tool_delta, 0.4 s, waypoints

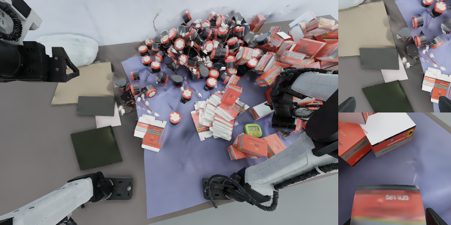R 494 510 172, 59 71 -39, -51 -4 -86, 68. L -277 244 220, 0 87 50, 100 0 0, 94. Camera 561, 0 91 41, 100 0 0

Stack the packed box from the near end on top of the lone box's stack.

R500493502503500503482 L500500500
